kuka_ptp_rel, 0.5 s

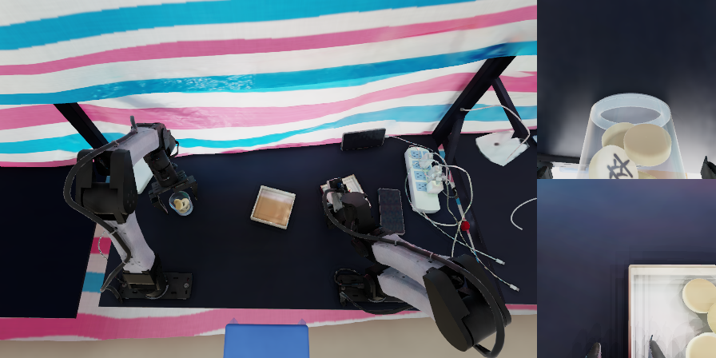R joints 25 63 8 14 3 3, 252 -200 26, 71 28 -64, 36 -93 0, 28. L joints -1 112 73 -80 16 -27, 235 262 47, -45 -25 -86, 51 -86 -1, 92. Camera -119 -19 898, 46 1 -89, 1 -100 -1

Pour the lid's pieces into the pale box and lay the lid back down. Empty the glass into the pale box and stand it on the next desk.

R: PTP_REL {A1 -0.03, A2 2.02, A3 -0.08, A4 1.68, A5 -0.04, A6 -0.01}
R: GRIP(28.0)
L: PTP_REL {A1 -0.03, A2 -0.04, A3 -0.12, A4 0.12, A5 0.01, A6 -0.03}
